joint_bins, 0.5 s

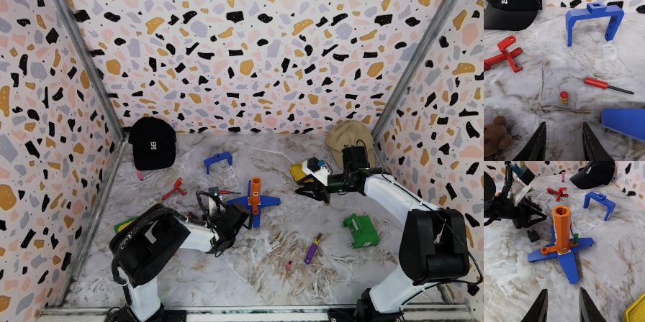R joints 4 95 65 -32 -56 -57, 354 -145 164, 23 84 -49, 97 -25 1, 30. L joints -44 103 41 11 -49 -42, 346 138 44, 83 24 -51, 28 -96 1, 35. Camera -139 70 867, 65 -3 -76, -2 -100 3

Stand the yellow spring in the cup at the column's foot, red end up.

128 128 128 128 128 128 82 128 129 129 127 126 128 99
